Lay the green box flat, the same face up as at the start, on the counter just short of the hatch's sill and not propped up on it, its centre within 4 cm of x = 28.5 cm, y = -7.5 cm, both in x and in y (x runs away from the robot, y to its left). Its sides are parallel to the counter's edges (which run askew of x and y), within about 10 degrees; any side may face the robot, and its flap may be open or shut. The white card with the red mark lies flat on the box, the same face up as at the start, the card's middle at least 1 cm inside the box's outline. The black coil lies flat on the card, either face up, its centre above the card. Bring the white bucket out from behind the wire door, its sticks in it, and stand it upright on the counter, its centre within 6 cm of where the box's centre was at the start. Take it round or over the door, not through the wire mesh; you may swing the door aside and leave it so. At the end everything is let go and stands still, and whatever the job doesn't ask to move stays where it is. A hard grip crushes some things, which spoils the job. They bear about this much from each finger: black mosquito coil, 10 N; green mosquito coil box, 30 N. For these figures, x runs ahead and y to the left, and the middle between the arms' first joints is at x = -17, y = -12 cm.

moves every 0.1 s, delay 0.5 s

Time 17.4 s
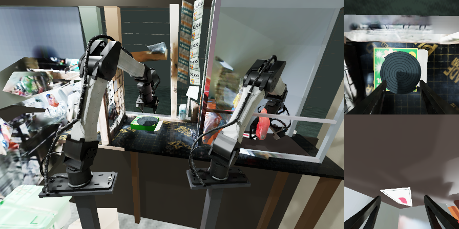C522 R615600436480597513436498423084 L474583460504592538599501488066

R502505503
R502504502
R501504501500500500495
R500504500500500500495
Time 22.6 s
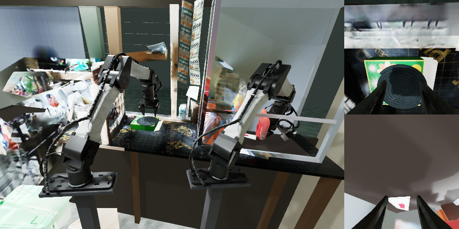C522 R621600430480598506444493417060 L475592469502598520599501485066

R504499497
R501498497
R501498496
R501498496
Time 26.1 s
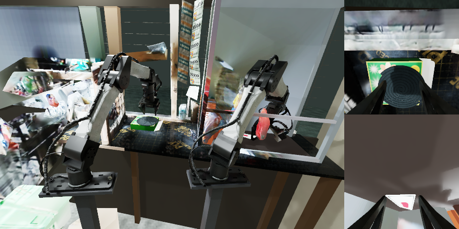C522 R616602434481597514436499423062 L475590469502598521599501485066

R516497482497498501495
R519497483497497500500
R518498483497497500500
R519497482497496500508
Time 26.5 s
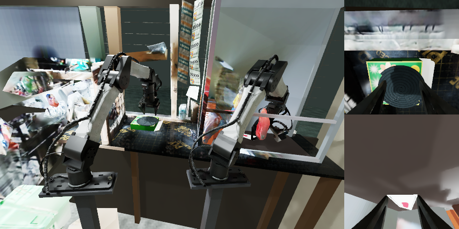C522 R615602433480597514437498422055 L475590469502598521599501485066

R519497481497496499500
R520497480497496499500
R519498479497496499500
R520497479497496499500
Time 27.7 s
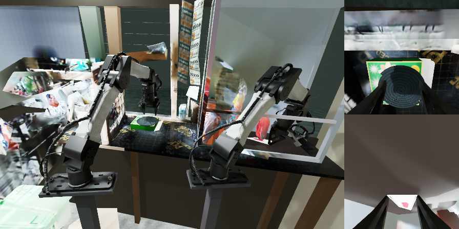C522 R632602422479597511441497419054 L475590469502598521599501485066

R505496495499499498518
R502489494499499500511
R499483493498499501500
R505481494495499495500
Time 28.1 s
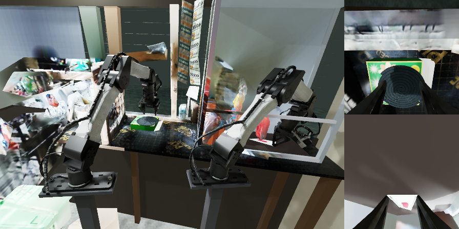C522 R635602420480597511443497418054 L475590469502598521599501485066

R510484495493499488500
R514487497490499481500
R517485501489500475500
R517480506489500471500
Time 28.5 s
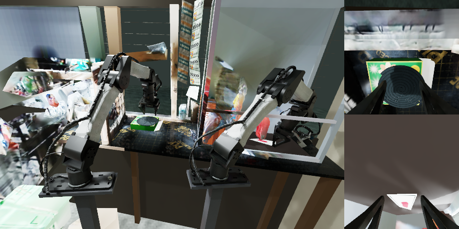C522 R635601420480597511443497418071 L475590469502598521599501485066

R519476508490501469500
R516478507494502474500
R513481505497503480500
R512482503500504486500
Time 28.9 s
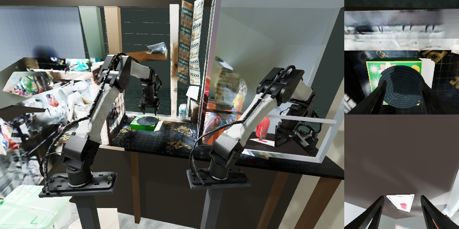C522 R636601419485599503444494417071 L475590469502598521599501485066

R509482501502503490500
R505481501502502493500
R501481501502502495500
R498482501503501497500
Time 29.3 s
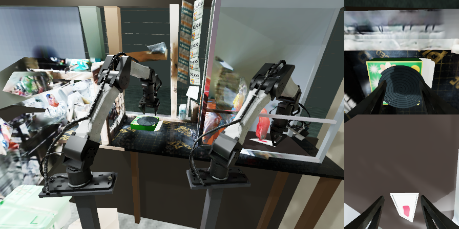C522 R636601421503600492446495416071 L475590469502598521599501485066

R495482501503501498500
R495482502503501498500
R496482502503501498500
R497482502503501498500
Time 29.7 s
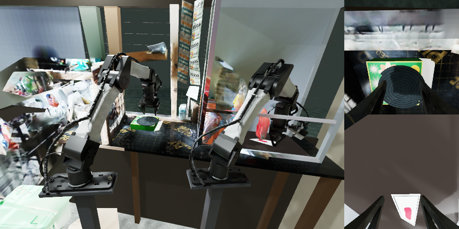C522 R636602422506599492444497417071 L475590469502598521599501485066

R497482502503500498500
R497482501502500498500
R497482501502500498500
R497483501502500498500
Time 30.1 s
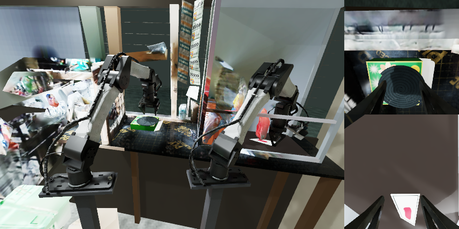C522 R636602422506599492444496417071 L475590469502598521599501485066

R498487501
R499494501
hold
R499504500
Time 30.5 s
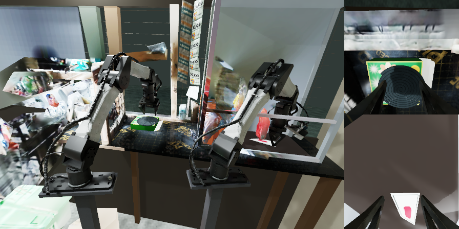C522 R636601422506600492444497417071 L475590469502598521599501485066

R500503500
R500504500
R500504500
R500503500
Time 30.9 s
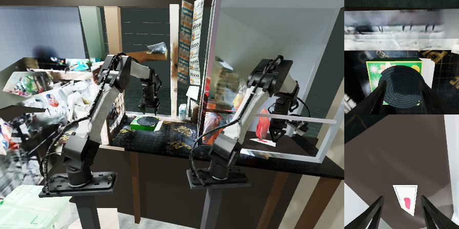C522 R635596422508599494444500417071 L475590469502598521599501485066

R500503500
R500503500
R500503500
R500503500
R500503500
R500503500
R500503500
R500503500
R500503500
R500503500
R496503503500496499500
R493503506501492499500
R492502509502490498500
R498496511503490496500
R501493510504492495500
R502491508504493495500
R501491506503494496500
R501489506504494496500
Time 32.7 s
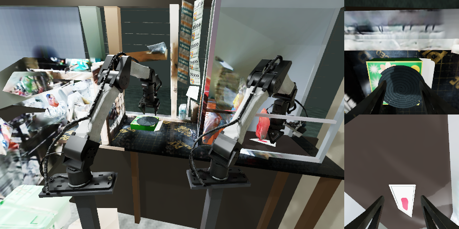C522 R632599422506600493446497416071 L475590469502598521599501485066

R501489506504495496500
R501489506504495496500
R501489506503496496500
R501488506503496497500
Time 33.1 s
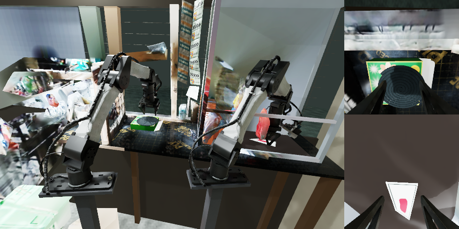C522 R629602423505600492451496413071 L475590469502598521599501485066

R501488505503496497500
R502488505503497497500
R503488503503497497500
R503489503503498497500
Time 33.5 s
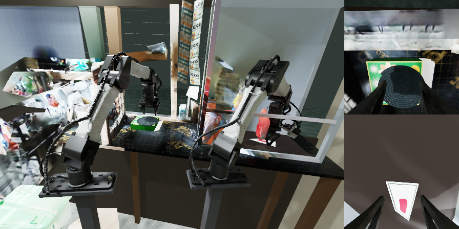C522 R629602423506600493452496412071 L475590469502598521599501485066

R504489503503498497500
R505490504503499497500
R504494503
R503498502
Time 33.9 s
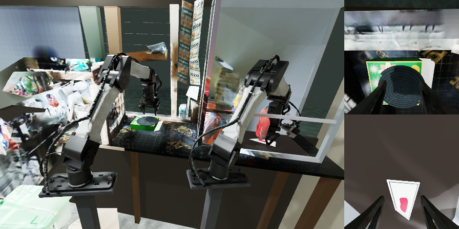C522 R629602424506600493454496411071 L475590469502598521599501485066

R502500501
hold
hold
R501503499
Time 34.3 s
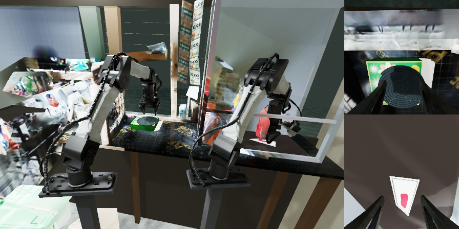C522 R629599424508600495456499410071 L475590469502598521599501485066

R500506499
R500507498499500499500
R498510497
R498511497
R499510498
R500508498
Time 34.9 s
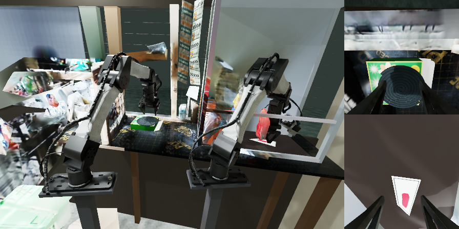C522 R629599425509600496456501410071 L475590469502598521599501485066

R499507498
R498507497
R498507497
R498507497
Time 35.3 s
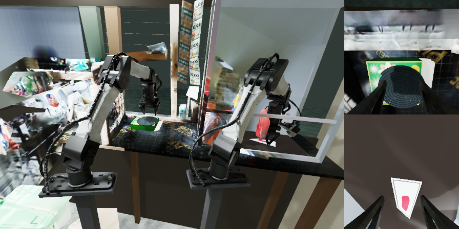C522 R629601425509600497456501410071 L475590469502598521599501485066

R497507496
R498506496
R498505497
R500503498499500500495
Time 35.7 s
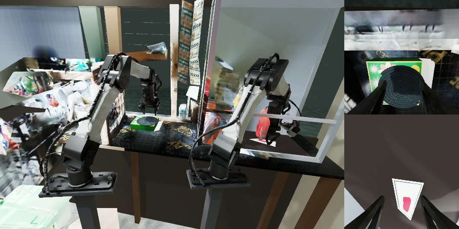C522 R630601425510599497456502410071 L475590469502598521599501485066

R500503498499500500495
R500503498499501500495
R501503498499501500495
R500503498499501500495
R500503499499501501495
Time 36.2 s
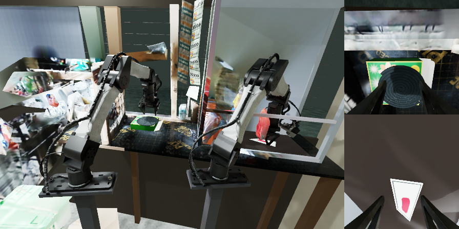C522 R629602425509600497456501410071 L475590469502598521599501485066

R500502499499501501495
R500502499500500501495
R500502499500500501495
R500502500500500501495
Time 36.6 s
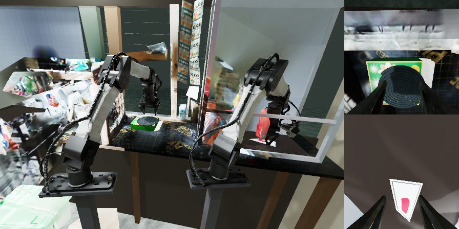C522 R629602425510599496456501410063 L475590469502598521599501485066

R500502500500500501495
R500502500500500500495
R500502500500500500495
R500502500500500500495
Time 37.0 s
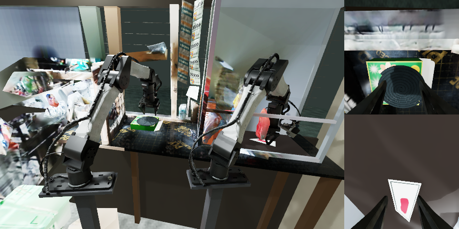C522 R629602424510599496456501410056 L475590469502598521599501485066

R500502500500500500495
R501502501500500500495
R501502501500500500495
R501502501500500500495
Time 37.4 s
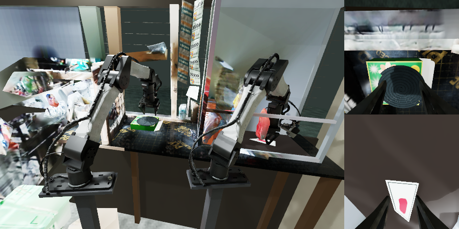C522 R629602424510599496456500410049 L475590469502598521599501485066

R501502501500500500508
hold
hold
hold
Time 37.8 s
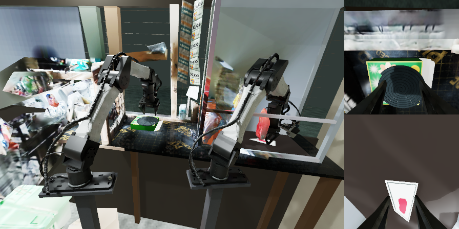C522 R629602424510599496456500410047 L475590469502598521599501485066

hold
hold
hold
hold
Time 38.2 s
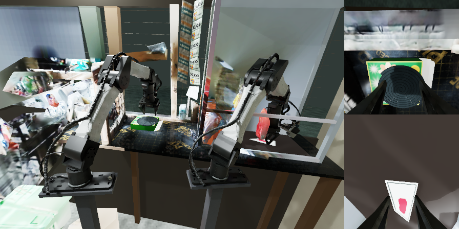C522 R629602424510599496456500410047 L475590469502598521599501485066

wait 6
R498494497499500503500 L500504512
R496486494497499506500 L499507524
R500483493498494511500 L501511530501501500500
R503481491499489516500 L498524526499501500500
R506474487502484519500 L495536513497501501500
R505468483503482520500 L497536508498501501500
R499458485505481516500 L498528505
R494450490507482512500 L499525502498501501500
R490450493507484509500 L498520501497501501500
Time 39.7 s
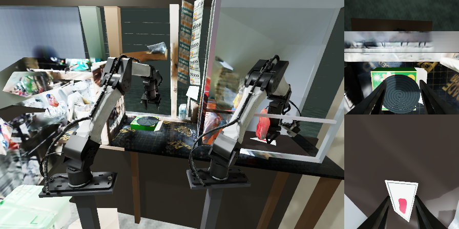C522 R631601425506600494458497409047 L477586478505596529599500486066

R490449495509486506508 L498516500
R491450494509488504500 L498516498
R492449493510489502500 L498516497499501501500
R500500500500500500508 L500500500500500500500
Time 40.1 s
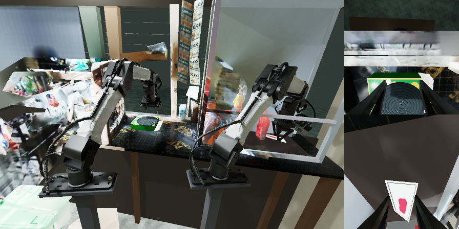C522 R639594422497600498471497404046 L476592479504596528599500486066

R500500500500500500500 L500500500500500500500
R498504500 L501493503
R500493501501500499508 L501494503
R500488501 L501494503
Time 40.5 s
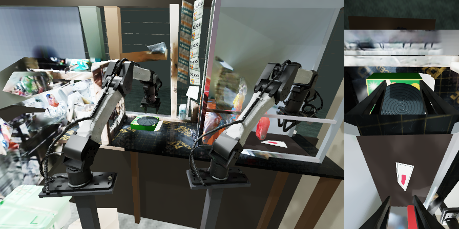C522 R641581422496600505484504401044 L476593479504596527599500486066

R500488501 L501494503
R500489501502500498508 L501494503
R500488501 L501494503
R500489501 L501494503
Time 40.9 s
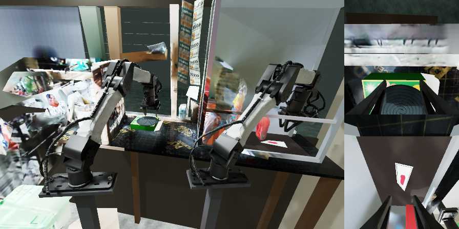C522 R641582421495600505484504401042 L476596478503597526599500486066

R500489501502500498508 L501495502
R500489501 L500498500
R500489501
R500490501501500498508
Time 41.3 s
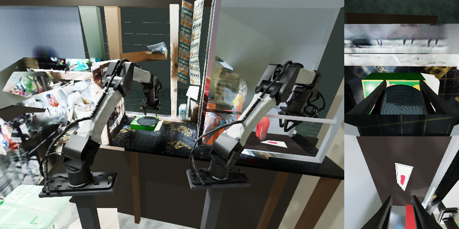C522 R641582421495600505484504401039 L476596478503597526599500486066

R500490501 L499501498
R499492500
R498494499501500500508
R497498499
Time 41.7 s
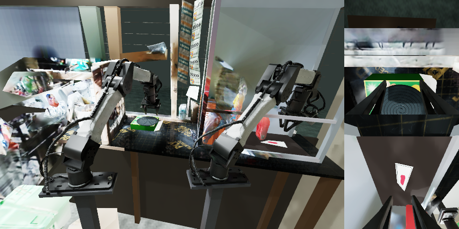C522 R641582421495600505484504401038 L476594479504596527599500486066

R497501499
R497503499499500502508
R497504499
R498504499
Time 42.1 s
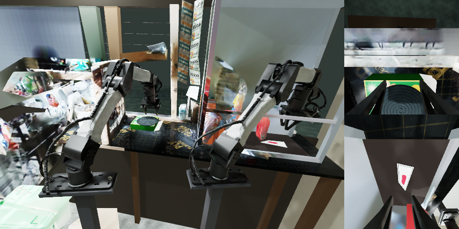C522 R642579421497600506484506401036 L476594479504596527599500486066

R499503500500500501508
R499503500
R499503500
R499503499499500501508
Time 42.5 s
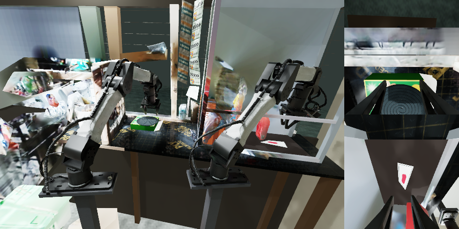C522 R642578421498600507484506401033 L476594479504596527599500486066

R499503499
R499503499
R499503500499500501508
R500503500
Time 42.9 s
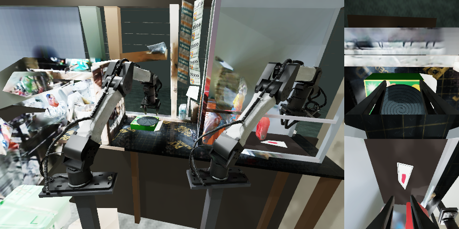C522 R642578421497600507484506401032 L476594479504596527599500486066

R500503500
R500503500
R501503501
R501503501
